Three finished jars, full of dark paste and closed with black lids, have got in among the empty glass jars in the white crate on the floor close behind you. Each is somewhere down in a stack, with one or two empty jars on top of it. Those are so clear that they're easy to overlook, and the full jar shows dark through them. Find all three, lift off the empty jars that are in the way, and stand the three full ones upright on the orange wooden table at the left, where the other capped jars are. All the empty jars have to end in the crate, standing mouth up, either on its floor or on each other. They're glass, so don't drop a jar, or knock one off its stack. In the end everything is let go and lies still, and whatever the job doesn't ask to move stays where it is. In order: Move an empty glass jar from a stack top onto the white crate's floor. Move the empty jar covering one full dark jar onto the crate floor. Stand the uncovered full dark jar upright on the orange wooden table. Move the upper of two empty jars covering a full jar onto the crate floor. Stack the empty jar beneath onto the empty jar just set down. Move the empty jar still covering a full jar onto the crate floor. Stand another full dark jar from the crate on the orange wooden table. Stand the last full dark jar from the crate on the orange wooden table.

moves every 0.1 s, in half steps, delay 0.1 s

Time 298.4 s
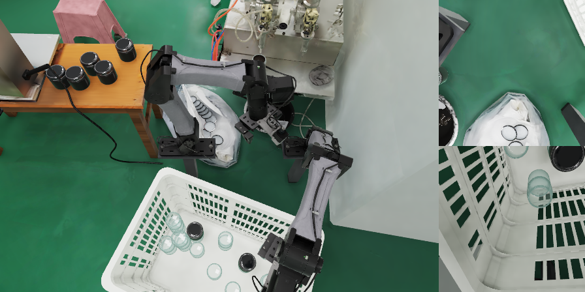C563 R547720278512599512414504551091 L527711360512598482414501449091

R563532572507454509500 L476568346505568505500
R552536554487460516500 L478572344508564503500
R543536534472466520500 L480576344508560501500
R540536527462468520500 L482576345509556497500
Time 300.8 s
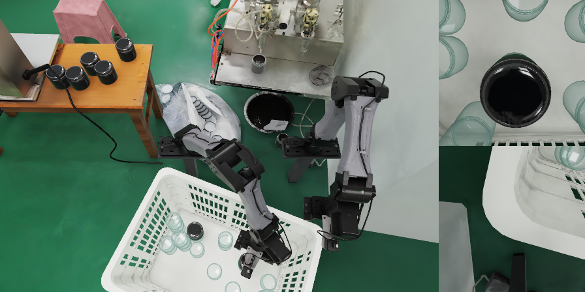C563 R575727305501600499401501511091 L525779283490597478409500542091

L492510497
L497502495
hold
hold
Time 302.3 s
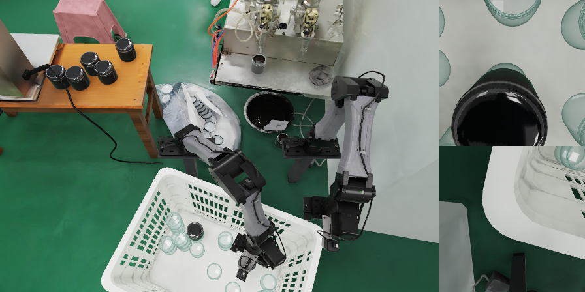C563 R575727305501600499401501511091 L522789282488597478411499545091

L505500497
L502502498
hold
hold
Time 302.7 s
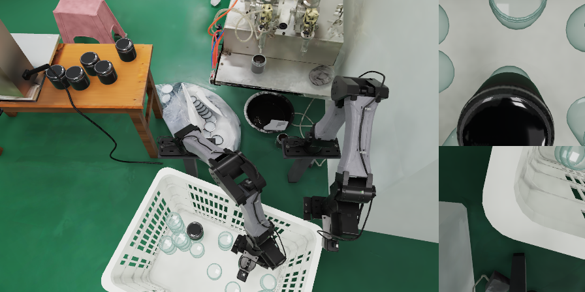C563 R575727305501600499401501511091 L523789281488597477411500545091

hold
hold
L500514498
L499524494
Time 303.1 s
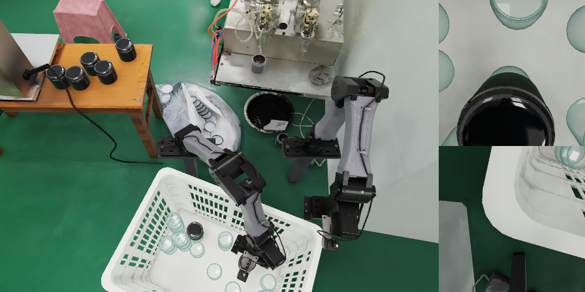C563 R575727305501600499401501511091 L523789281488597477410500544091

L497536491
L495538491
L497528493500500498495
L499518494500498498495
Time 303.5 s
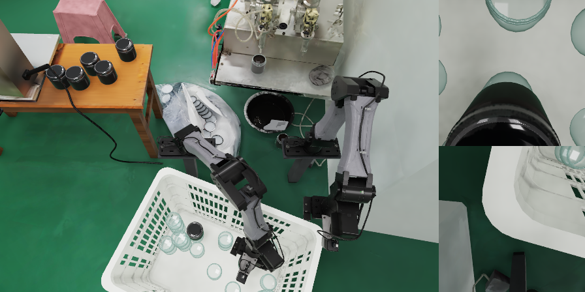C563 R575727305501600499401501511091 L522795280488597478410499544090

L503508494500498498490
L505502495500498498490
L505502497500500498490
L504502501500500498492
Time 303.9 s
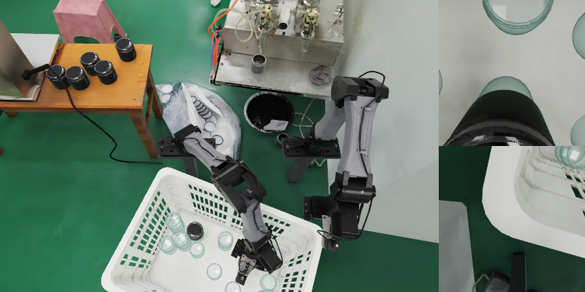C563 R575727305501600499401501511091 L522797279488597477410499543077

L502504502500500498490
L502504502500500498490
L501504504502500498490
L499506504502500498490
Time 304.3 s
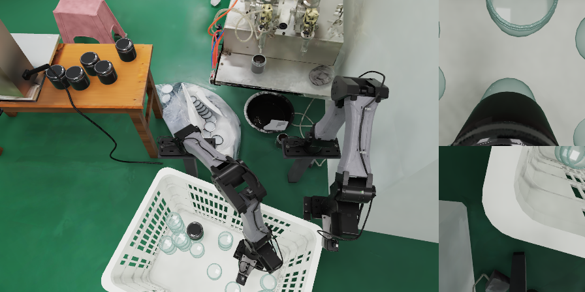C563 R575727305501600499401501511091 L522797279488597477410499543063

L499506506502500500490
L499506506504500501495
L502478502502500498495
L505448497500500498495
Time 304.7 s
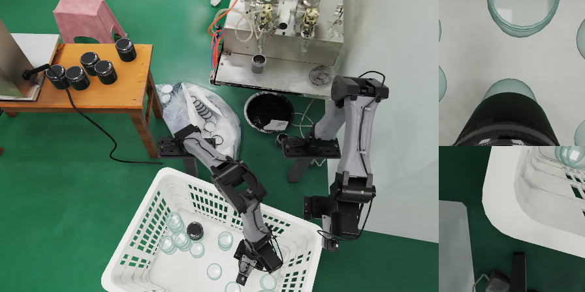C563 R575727305501600499401501511091 L522797279488597477410500543062

L504424499500500498505
L502402502
L499354508500492498500
L501316508499484496500
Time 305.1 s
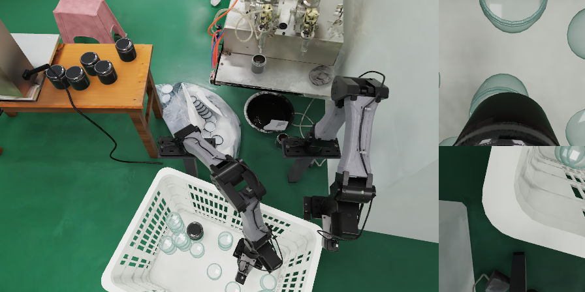C563 R575727305501600499401501511091 L521794281487597479410497543062

L497288516497470493500
L491278529497460493500
L480288555501446496500
L473300574504434499500
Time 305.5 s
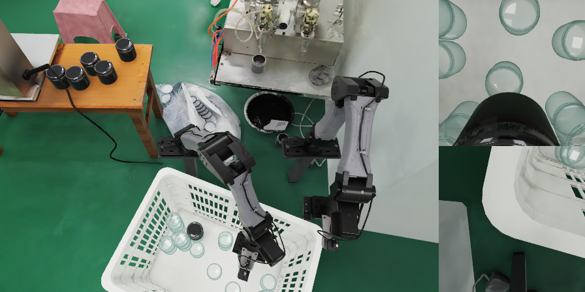C563 R575727305501600499401501511091 L520767282492597475405500530062

L467316596506422499500
L467324608506414499500
L468334626506404499500
L472344639504396499500
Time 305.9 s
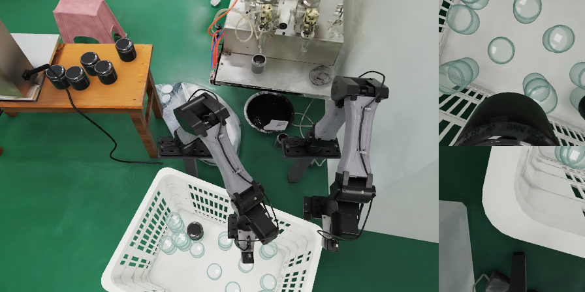C563 R575727305501600499401501511091 L515740293501597475400500495062

R483514495502508500495 L473364658504388499500
R465526490506516499495 L470380671506384499500
R425530477500532502500 L476404687506378501500
R393524459487548504500 L480420698506374499500
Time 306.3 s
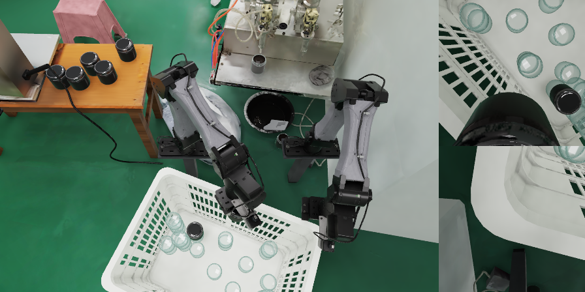C563 R572731306501600504401501514086 L510719312512597477415498448062

R358516443474566510500 L484436700506372499500
R335516431467580517500 L484448700506372499500
R323528433468586521500 L486456697505374497500
R318538436472590524500 L485462692505376497500
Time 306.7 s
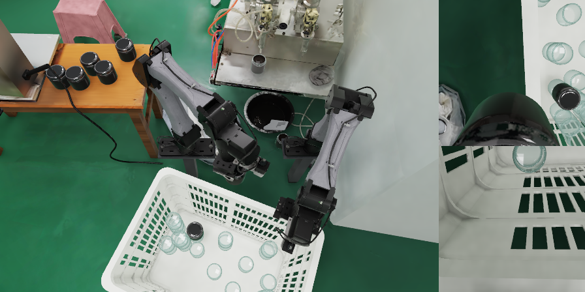C563 R552736303500600499412500547086 L509708338521597487462496408062

R317550442473590528500 L479466683507384495500
R316556446475592530500 L472470674507392495500
R315564454476590534500 L465472654507402495500
R312568458477588539500 L460470639505410495500
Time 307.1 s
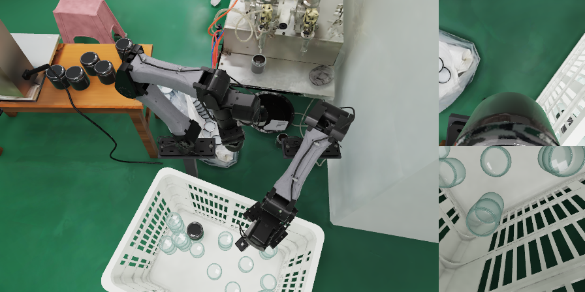C563 R527747298491600496440498580086 L509704365523597502524496403062

R312576472476584545500 L452468624505420493500
R316580487477582551500 L448464615508426491500
R338590521483578554500 L442460604508434489500
R358594547486576556500 L435458594510440492500
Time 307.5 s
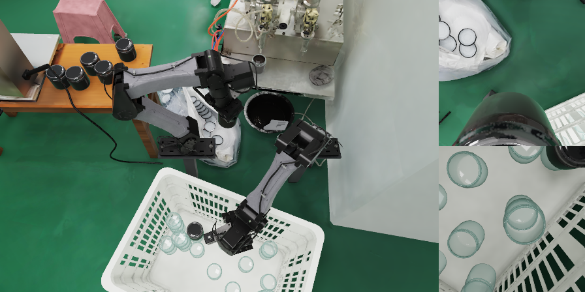C563 R504763298476597499477495597086 L504703386518598513569497427062

R385588555489564551500 L430466585507444497500
R408584561492552545500 L428472579504448503500
R421552535491536539500 L421472570502450502500
R423520509488524534500 L418470563504452501500
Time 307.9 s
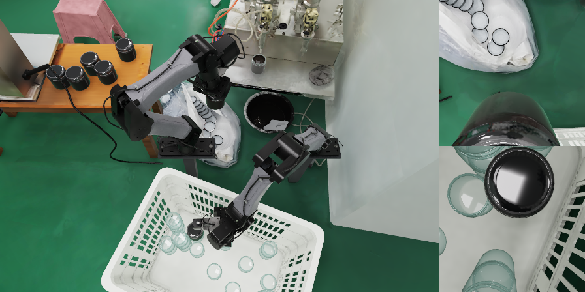C563 R492780307461592508505494600086 L493699402511597520592498460062

R436496495491514529500 L409466557506452499500
R443488490492510525500 L404464550509452497500
R451486490492508521500 L394458553513448498500
R457486491493508519500 L389458556514446500500
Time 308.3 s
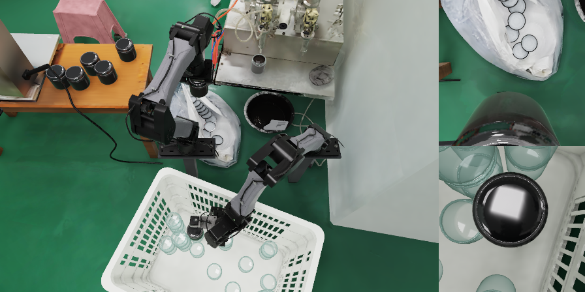C563 R487783308455589508510497599086 L478697413502598520600499495062

R462490496495508517500 L372460557514438502500
R464492498495508515500 L359460555513430504500
R466492498495508515500 L342462556513422508500
R466492498496508513500 L332462558514418511500
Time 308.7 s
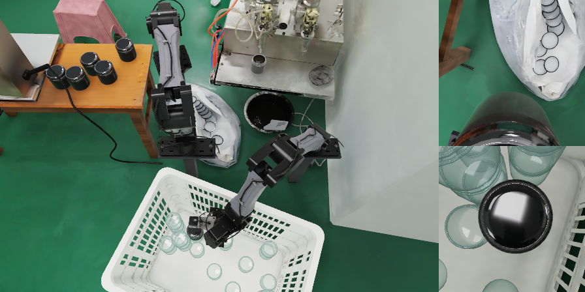C563 R486782307454588507510498599086 L456695421494598517593499536062

R472492499496506513500 L334466557514418513500
R480492499496504510500 L339470551516418515500
R490496498 L363476541515430517500
L380478534515438517500
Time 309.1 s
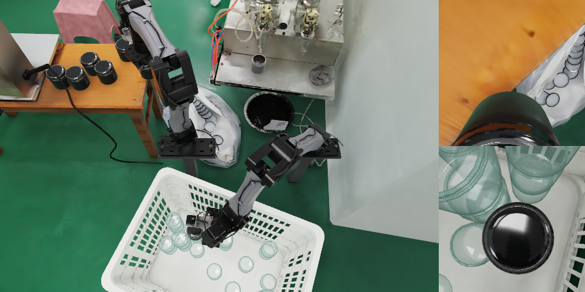C563 R481781307449585506513500599086 L430695432488599512566499575062

L420492519511458516500
R504502501 L450504510509472516500
R506504501 L472504499507486515500
R506504503 L481506493506492513500
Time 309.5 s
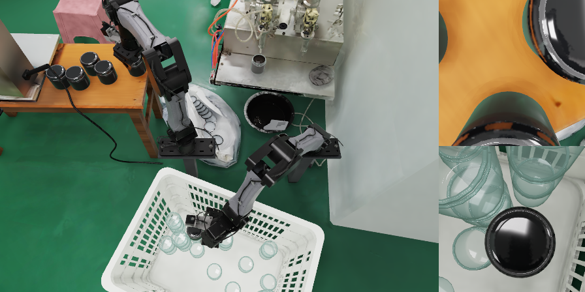C563 R481781307448585506514501599086 L423697435485598512554498584062

R506504503 L483498491506494513500
R506504503 L483492491506494515500
R506504503 L486492489504496513500
R504502503 L488494486502496513500
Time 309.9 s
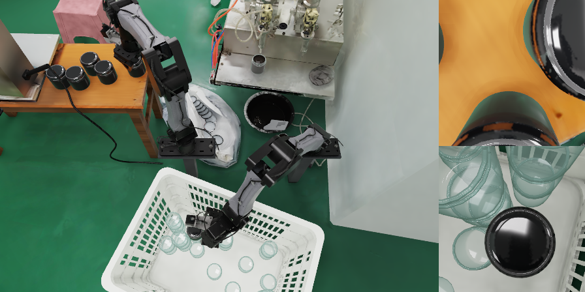C563 R481781307448585506514501599086 L422699436484598512553498585062

R504502503 L489492484502496511500
R504504503 L489492484502496511500
R504502501 L489492484502496511500
R504502503 L491492484502496511500
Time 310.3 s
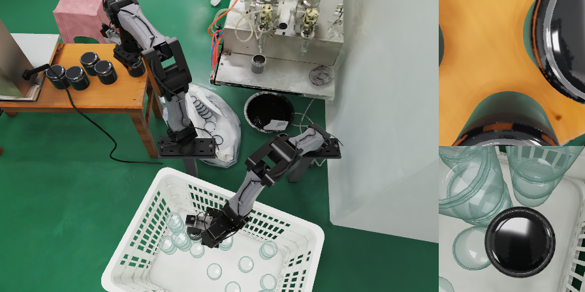C563 R481781307448585506514501599086 L422699436484598513553498585062

R504502501 L491492484500496510500
R504502501 L492492486499496508500
R504502501 L494492489499498506500
R504502501 L495492493
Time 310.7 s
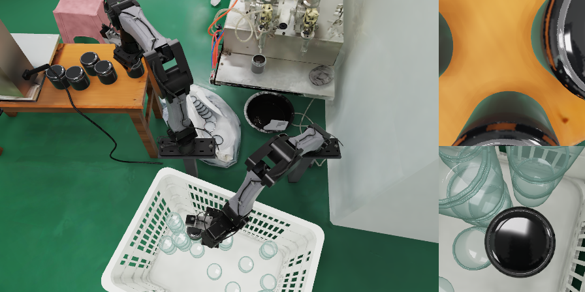C563 R481781307448585506514501599086 L421699435480597513552499585062

R504502501 L499492496
R504502503 L498492498
R504502503 L500492498
R504502501 L500492500
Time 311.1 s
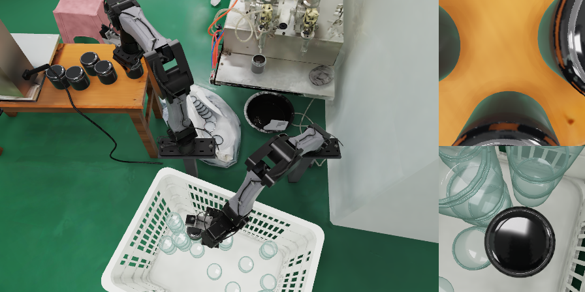C563 R481781307448585506514501599086 L421699434479597512552500586062

L502494500
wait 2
R496508499 L500502502
R492516501 L500504502
R483526503 L502492498506500503530
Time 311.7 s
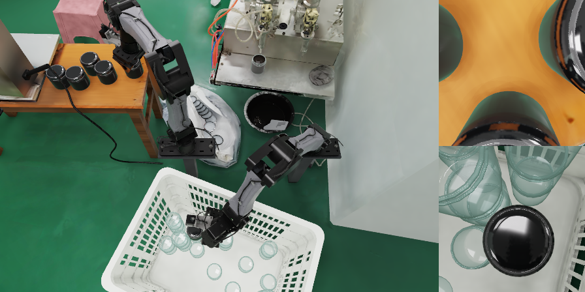C563 R482782307449586507514500599086 L420698434479597513551500586062

R473528502 L505480497511500506530
R462522496 L505484497509500506518
R458516487495498505500
R459508481493496507500 L500520502
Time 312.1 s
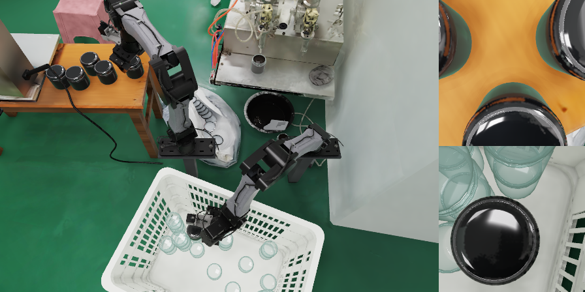C563 R482789311452587510515497599086 L421693433475595518552497586091

R463504479493496507500 L500528502493500495500
R469496480493496507500 L509516497491502492500
R469490478492496509500 L517502493491504492500
R470486476492496509500 L524478490491504492500
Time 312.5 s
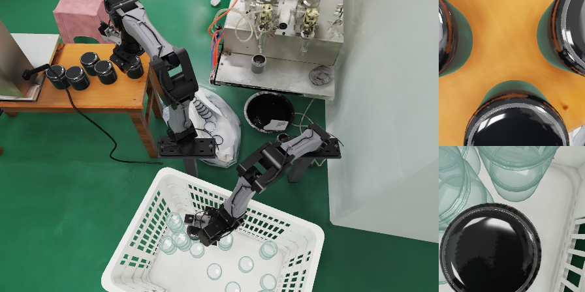C563 R480792311452587511515496599086 L422694432475595518551497586091

R470488476492496509500 L528454491493504493500
R471488479492496509500 L552444495495516493500
R473488479493496507500 L580452495494530489500
R473486479493496507500 L627474491490560488500
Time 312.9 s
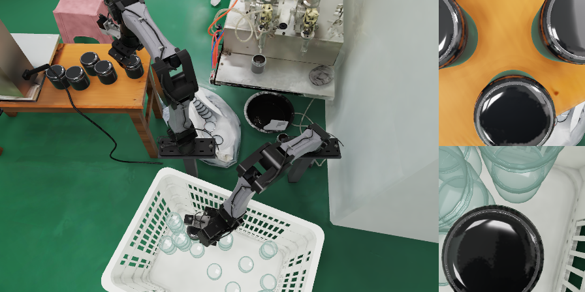C563 R480792311452587511515496599086 L425685432475595520554497584091

R473486479493496507500 L658484489490584488500
R477488482493498507500 L673500495491604492500
R484492487495498505500 L675520500491614492500
R493498495 L670544501489618494500
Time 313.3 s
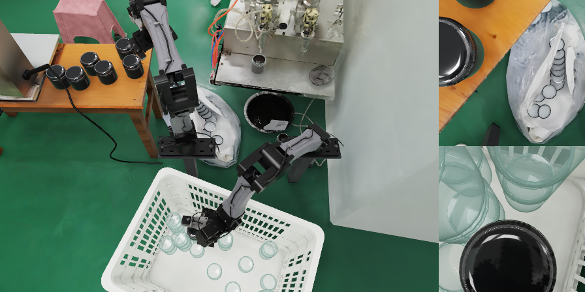C563 R477790309450586508514499599086 L447680431483594529583498556091

L666552502489620496500
L668550501490620496500
L672544505497620495500
L678554506492620497500
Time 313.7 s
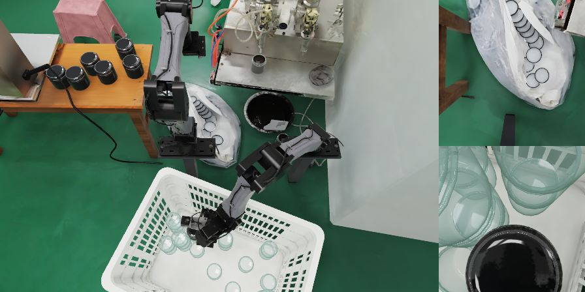C563 R476790308449586507514500599086 L472686429500596528600501497091

L683566507486618498500
L690568504486618500500
L696566503488618500500
L698558494492618497500
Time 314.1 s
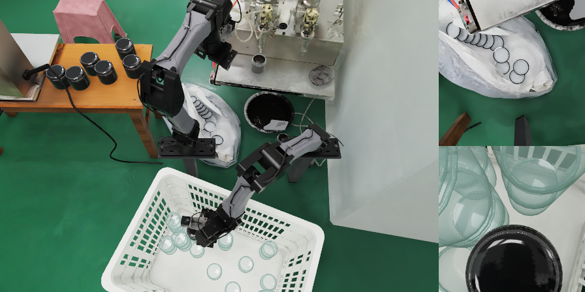C563 R476790308449586507514500599086 L499693428512597519580502440091

L701550488497616491500
L695542487500608488500
L686540481498598486500
L655538482496576487500
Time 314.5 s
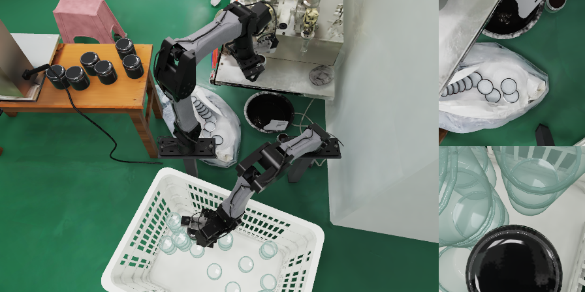C563 R476790308449586507514500599086 L526700426518598509536502407091

L631540482496560489500
L596534486493540493500
L573530488493528495500
L552524491493518495500
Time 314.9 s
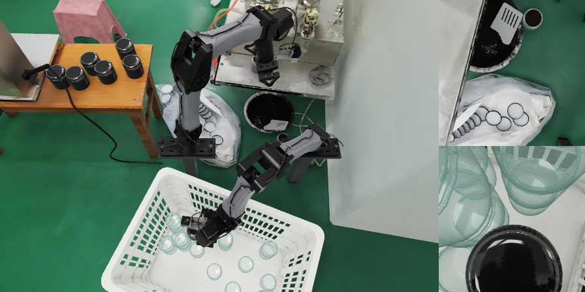C563 R476790308449586507514500599086 L541703425522597506510503401091

L541522489491514494500
L535520488490512496500
L533522487490510496500
L533522487490510496500
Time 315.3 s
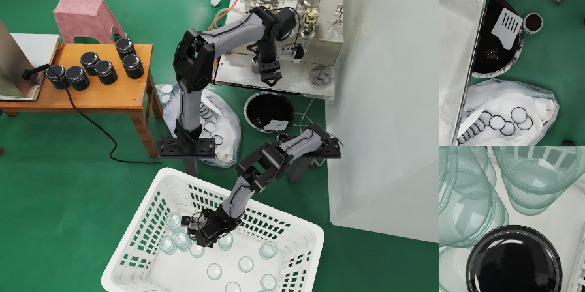C563 R476790308449586507514500599086 L543704425523597506507504400091

L533522487490510496500
L526518488490508498500
L518510491492506497500
L509502495
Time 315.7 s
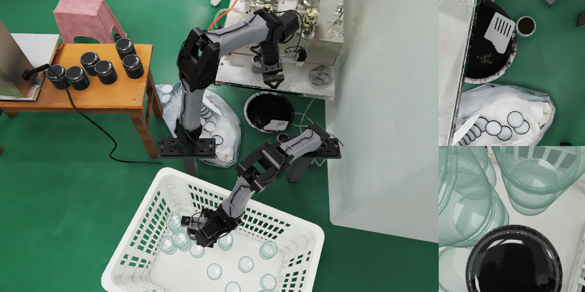C563 R476790308449586507514500599086 L546706424524597502504501400091

L503498496
hold
hold
hold
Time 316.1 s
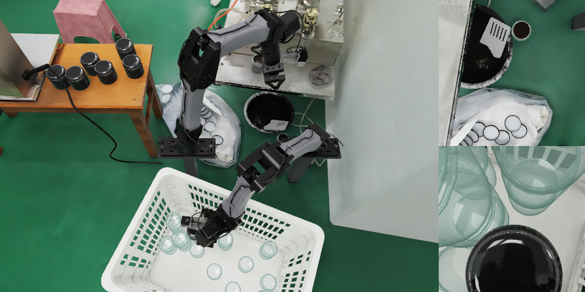C563 R476790308449586507514500599086 L547706424525597500503499400091

R496506499
R492512501
R487520502
R486524502
R486520500
R486516498
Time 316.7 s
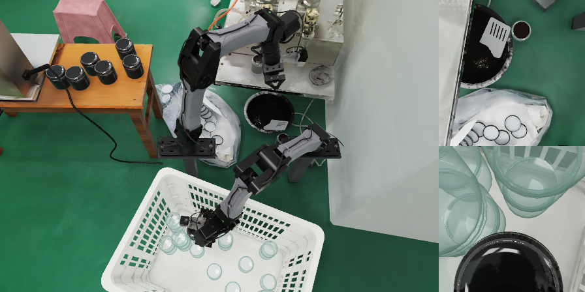C563 R475794309449586508515500599086 L547706424525597500503499400091

R489508494500498502495
R489506494498496502495
R493502495500496500490
R495502495500496500490
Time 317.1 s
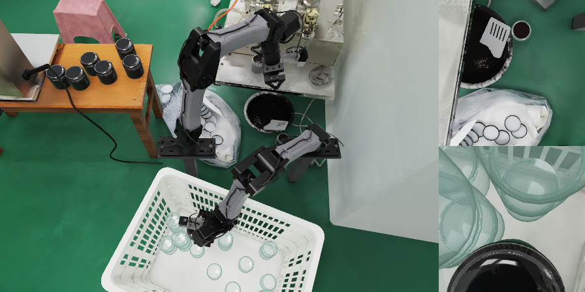C563 R474796310449586508515500599080 L547706424525597500503499400091

R495502495500498500492
R497502495
R499504496
hold
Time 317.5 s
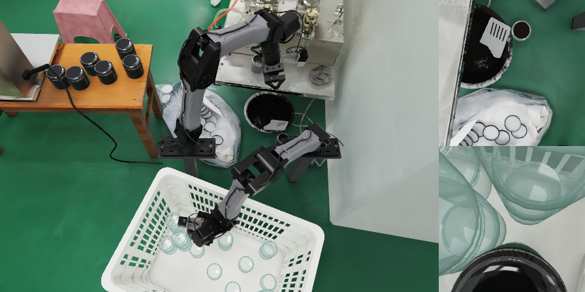C563 R473796309449585507515500599070 L547706424525597500503499400091

hold
hold
hold
hold
hold
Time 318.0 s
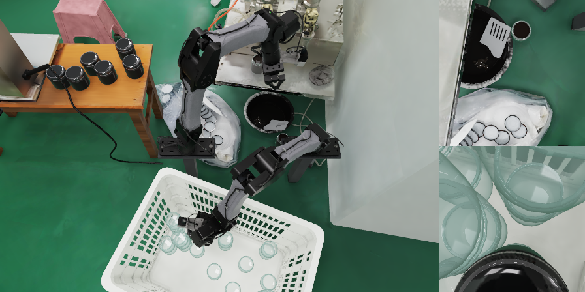C563 R473796309448585507515500599070 L547706424525597500503499400091

hold
hold
R502502500500498500495
R502502502500500500495
R502502502500500500490
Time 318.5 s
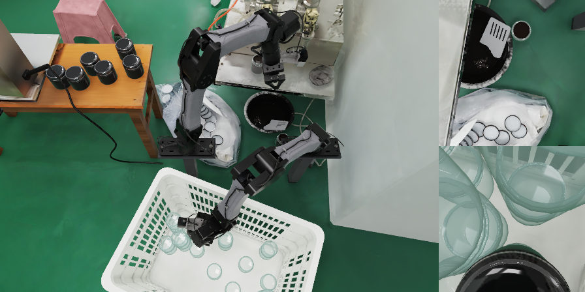C563 R473796309449586507514500599067 L547706424525597500503499400091

R502502502500500500490
R500504502500500500490
R500504502500500500490
R494474499497500504495
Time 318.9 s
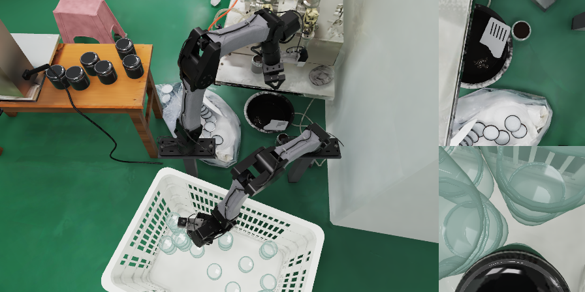C563 R473796309449586507514500599062 L547706424525597500503499400091

R490442496495500507495
R512428510502502502495
R535414522509506497505
R536372502506520503500
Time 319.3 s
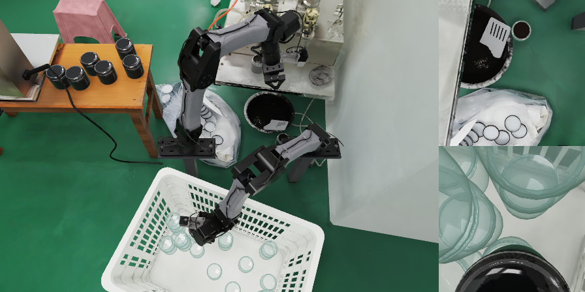C563 R476796311451587508513498599062 L547706424525597500503499400091

R529332475498534510500
R530308432488536520500
R543304404483534526500
R574344389482508523500
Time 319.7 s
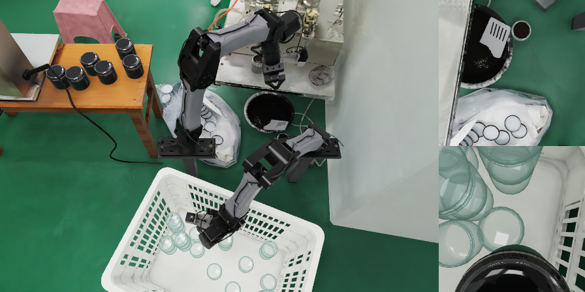C563 R484781308455588513523497597062 L547706424525597500503499400091

R597384385482484519500
R619432397489462516500
R628466402496450513500
R619512411496450511500
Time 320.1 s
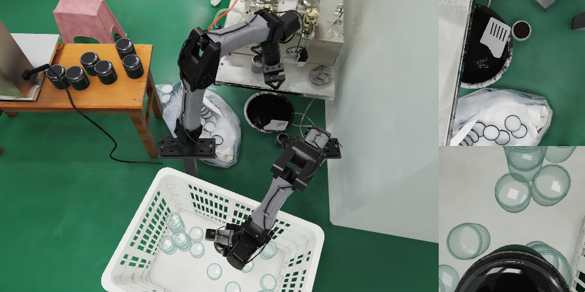C563 R503772292452588504510501599062 L547706424525597500503499400091

R612546414496452510500
R580562424494464511500
R558582445494476509500
R523570472497490508500
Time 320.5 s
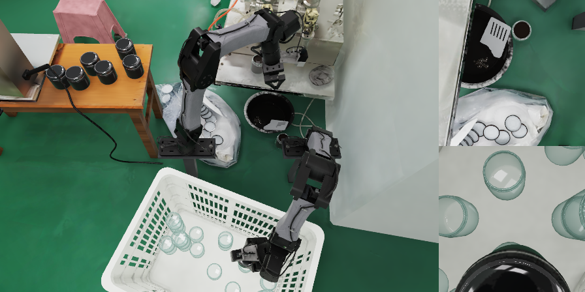C563 R522783281452588494485499599062 L547706424525597500503499400091

R496544477492498509500
R477512470488502512500
R470492460485502514500
R472480461486502512500
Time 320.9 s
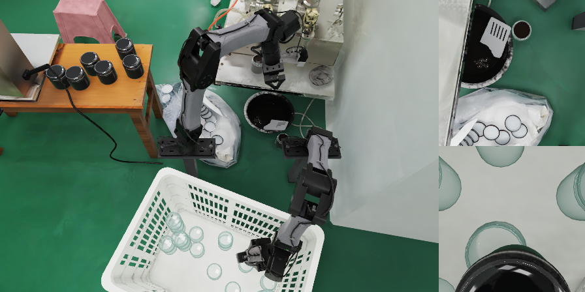C563 R527796283454589495481496598062 L547706424525597500503499400091

R476480472490502510500
R479482478492502511500
R481482480492502509500
R481482480492502509500
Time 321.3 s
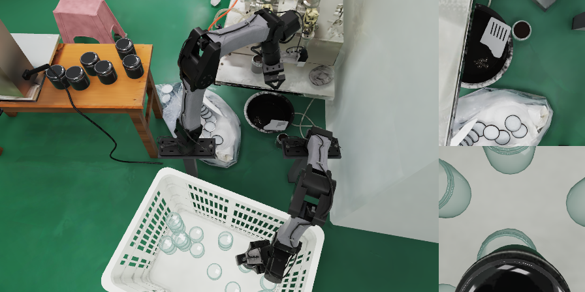C563 R526796281453588493481498598062 L547706424525597500503499400091

R483482481492502509500
R483482483492502509500
R483482483494504509500
R484482485495502507500
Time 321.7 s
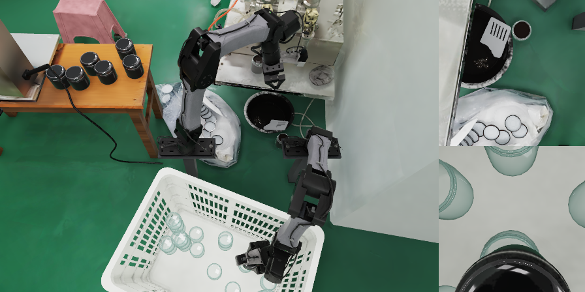C563 R525796281452588492481499598062 L547706424525597500503499400091

R486484487497502508500
R487486494497502506500
R490488496499502506500
R492488497
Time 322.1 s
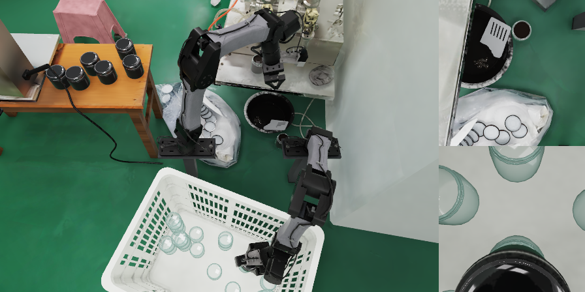C563 R524795279451587491482500598062 L547706424525597500503499400091

R495490495
R497492495
R497492493
R499492494
